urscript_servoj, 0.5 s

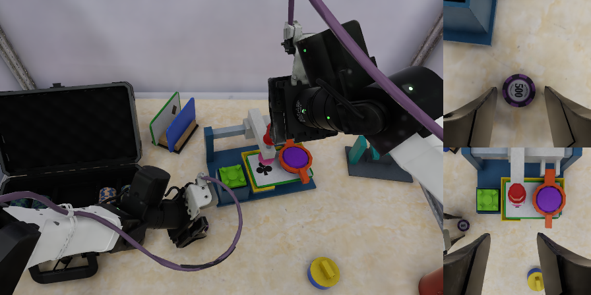R joints 31 91 103 -56 13 13, 368 -126 305, 70 17 -70, 21 -98 -2, 51. L joints -31 103 44 15 30 27, 311 41 26, 27 -75 -60, -94 -34 -1, 53. Camera 8 5 719, 61 -2 -79, -1 -100 2
servoj([0.5438, 1.5959, 1.7949, -0.9731, 0.2341, 0.2344]) # right
rq_move(106) # right
servoj([-0.5326, 1.7932, 0.7753, 0.2532, 0.5249, 0.4744]) # left
rq_move(99) # left

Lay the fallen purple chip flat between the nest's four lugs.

rq_move(108) # right
servoj([-0.5332, 1.8060, 0.7754, 0.2769, 0.5206, 0.4653]) # left
rq_move(102) # left
